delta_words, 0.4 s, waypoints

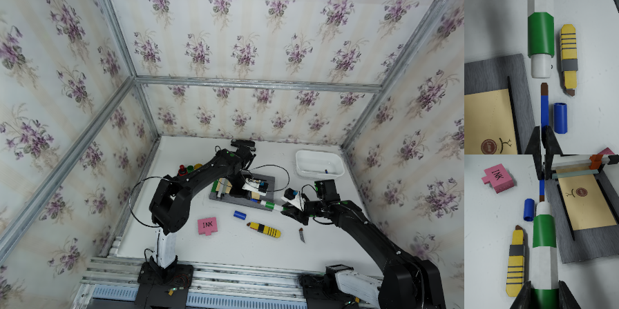R 223 754 353, -70 65 28, 37 0 93, 24. L 78 750 407, 45 88 -18, -36 -1 -93, 6. Camera 889, 1 76 65, 100 -1 0

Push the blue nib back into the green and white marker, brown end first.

R tipaway 0 close 10 L right 1 up 2 away 2 tipaway 1 close 4
